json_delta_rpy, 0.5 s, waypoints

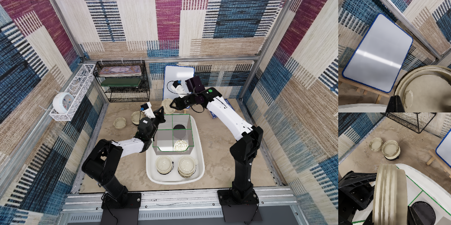R 415 16 300, 36 67 -65, 68 -66 -32, 29. L 429 82 256, 91 -41 7, -36 -69 63, 1. Camera -138 43 891, 64 0 -77, -3 -100 -2

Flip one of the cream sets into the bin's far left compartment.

{"right": {"position": {"x": -1.0, "y": -0.1, "z": -0.3}, "rotation": {"roll": 0.0, "pitch": 0.0, "yaw": 0.5}, "grip": 0.17}, "left": {"position": {"x": 0.5, "y": 0.2, "z": -0.9}, "rotation": {"roll": -0.4, "pitch": 0.2, "yaw": 0.4}, "grip": 0.23}}
